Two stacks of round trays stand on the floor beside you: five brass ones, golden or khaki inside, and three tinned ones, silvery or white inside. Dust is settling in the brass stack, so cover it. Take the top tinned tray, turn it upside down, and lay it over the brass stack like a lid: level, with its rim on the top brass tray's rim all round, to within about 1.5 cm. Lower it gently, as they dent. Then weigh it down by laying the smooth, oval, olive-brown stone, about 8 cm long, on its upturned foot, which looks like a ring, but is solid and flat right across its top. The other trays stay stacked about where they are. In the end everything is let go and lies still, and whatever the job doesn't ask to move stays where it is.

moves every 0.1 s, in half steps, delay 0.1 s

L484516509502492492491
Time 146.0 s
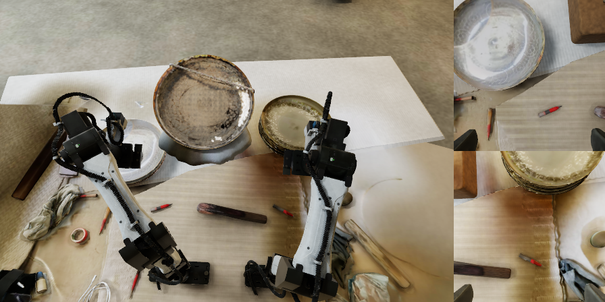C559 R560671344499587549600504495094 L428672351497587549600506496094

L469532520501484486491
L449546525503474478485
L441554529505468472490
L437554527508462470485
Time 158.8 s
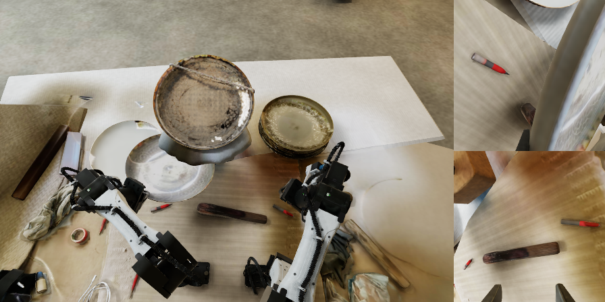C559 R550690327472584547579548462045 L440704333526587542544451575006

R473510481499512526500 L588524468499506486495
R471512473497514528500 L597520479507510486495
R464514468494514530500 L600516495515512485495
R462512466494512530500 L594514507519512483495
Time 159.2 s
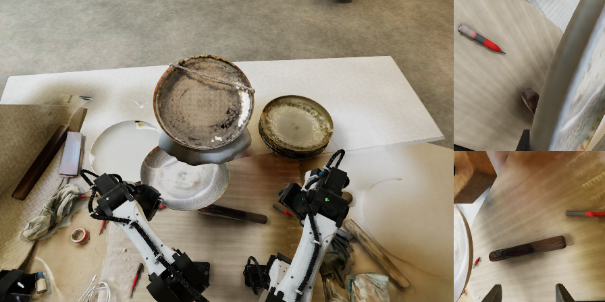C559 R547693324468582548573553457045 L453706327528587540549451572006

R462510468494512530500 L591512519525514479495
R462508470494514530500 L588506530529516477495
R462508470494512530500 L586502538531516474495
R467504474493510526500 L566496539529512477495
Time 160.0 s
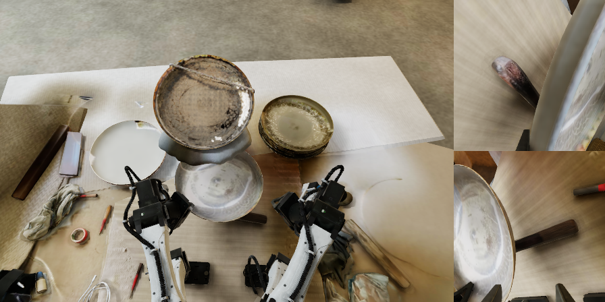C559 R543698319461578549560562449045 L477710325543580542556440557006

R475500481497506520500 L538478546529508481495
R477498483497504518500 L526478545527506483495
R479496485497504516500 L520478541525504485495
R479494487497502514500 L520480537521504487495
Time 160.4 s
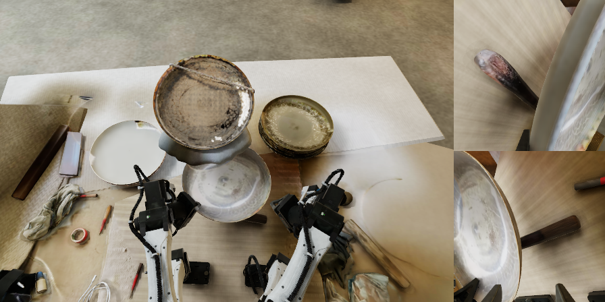C559 R542698318460577550557563447045 L482711326547577542555436554006

R479496487497502514500 L524482531519504487495
R479496487497502514500 L523484529517504489495
R479496487497502514500 L521488529517504489495
R479496487497502514500 L516488531518502491495
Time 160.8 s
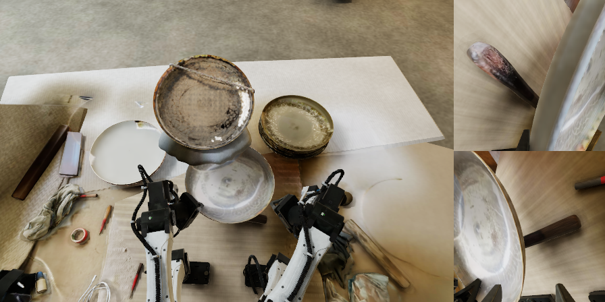C559 R542698318460577550556564447045 L484710325550576541555436554006

R481496487497502514500 L508488536520500491495
R481496489497502514500 L504486538522500493495
R481496489497502512500 L502484540522500493495
R481496487497500512500 L502484540522500495495
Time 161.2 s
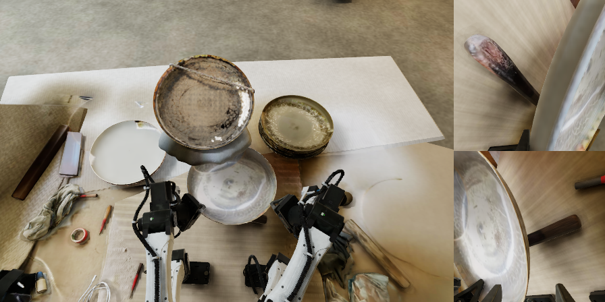C559 R542698318460577550556564447045 L486711324551576539554436554006

R481496487497500512500 L502484542522500495495
R481496487497500512500 L502484542522500495495
R481496489497500512500 L502484542524502495495
R481496489497500512500 L502484542524502495495
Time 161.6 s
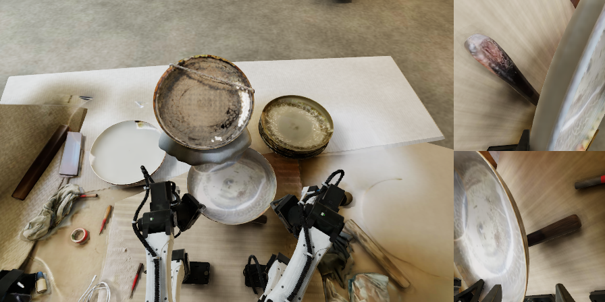C559 R542698318460577550556564447045 L486711324551576539554436555006

R481496489497500512500 L502484542524502495495
R481496487497500512500 L502484542524502495495
R481496489497500512500 L502484542524502495495
R483496489497500512500 L502484542524502495495
R486496491499500510500 L502482540524502495495
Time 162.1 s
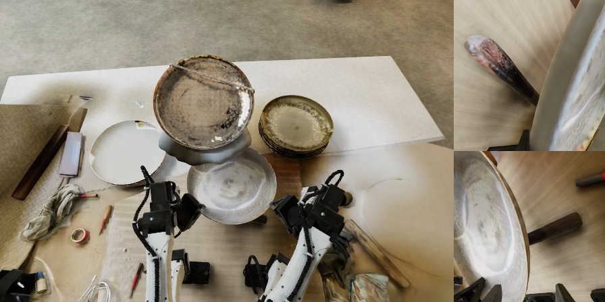C559 R541698318459577549555564446045 L486711324551576540554436555006

R486496491499502510500 L504478538522502495495
R488496493498500508500 L502478534522502497495
R488498493498500508500 L502478532520502497495
R488496493498502508500 L502480530518502497495
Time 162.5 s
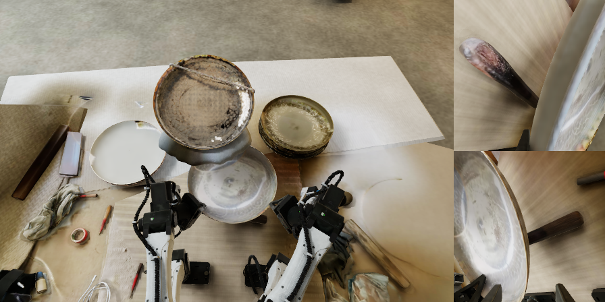C559 R541698318458576549554565446045 L486711325552575541553434553006

R488498493498502508500 L502482530518502497495
R488496493498500508500 L500482530518502497495
R488498493498500508500 L500482530518502497495
R488496493498500508500 L500482530516502499495
R488496493498500508500 L500482530516500499495
R488496493498500508500 L498482530516500499495
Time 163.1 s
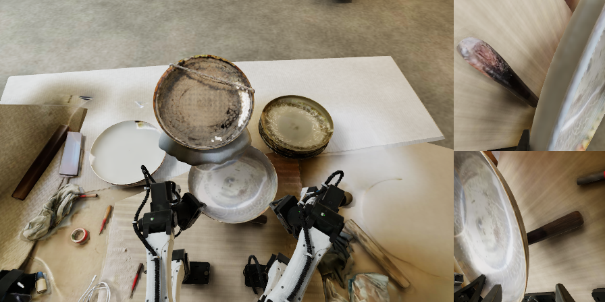C559 R541698318458576549554565446045 L486711325553574541553433553006

R488496493498500508500 L498482530516500499495
R488496493498500508500 L498482530518500499495
R482510509498496508495 L499484526516500499495
R479524525500490506495 L499488522514500499495
R470546536499486510489 L499490520512500499495
R464554548499486510491 L499490516510500499495
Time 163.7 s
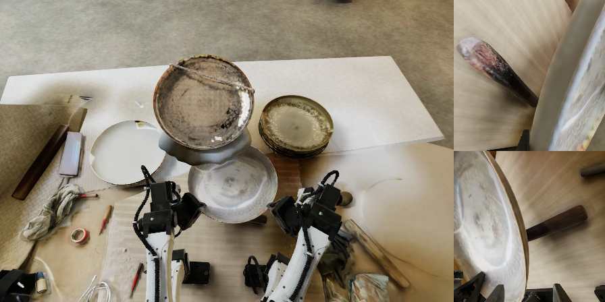C559 R538701318454576546554565446039 L486711325553574541553434553006

R470550548501492510487 L499492514508500502495
R476538547502494508491 L499494510506500502495
R490516539508500504471 L499494512506500502495
R496504530510500501475 L499494512506500502495
